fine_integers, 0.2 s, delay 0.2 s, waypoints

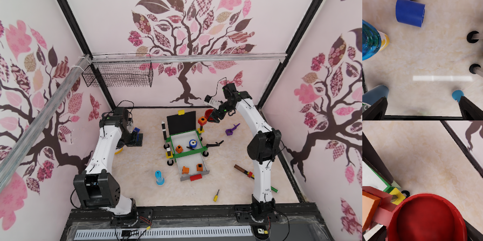R 490 -139 198, 29 46 -84, 86 -52 1, 86. L 301 315 195, 20 1 -98, 1 -100 -1, 94. Camera -125 60 888, 64 -1 -77, -3 -100 -1
48952,-13897,19762,-24152,-13689,-7323,8569,30139,31540,19528,-31159,-80,-3153,9390

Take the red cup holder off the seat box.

48981,-13787,20240,-24225,-13633,-6907,4512,30082,31526,19538,-31181,-128,-3131,9388
